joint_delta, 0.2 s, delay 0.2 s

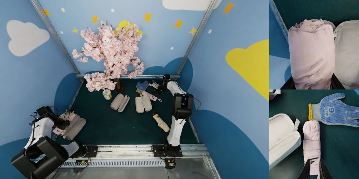R joints 0 122 99 -48 -30 -58, 485 -256 107, 31 48 -82, 85 -53 1, 17. L joints 45 67 42 -44 2 70, 181 475 94, 27 21 -94, -38 -87 -30, 51. Camera -52 -54 803, 63 -2 -78, -1 -100 2

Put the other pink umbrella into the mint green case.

R427450276718405407572 L500576499546500500494
